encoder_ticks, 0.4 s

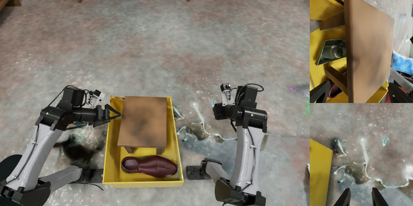R joints -15 63 82 -76 -11 -17, 245 -350 299, 56 5 -83, 9 -100 0, 33. L joints -19 67 77 -66 40 -32, 214 136 306, 20 -74 -65, -8 -67 74, 90. Camera -84 -45 945, 50 -1 -87, -3 -100 0
1875,2763,2978,1186,1926,1854,33,1831,2810,2929,1293,2500,1685,90

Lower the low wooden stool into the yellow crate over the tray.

1875,2763,2978,1186,1926,1854,33,1976,2896,3137,1032,2638,1860,89
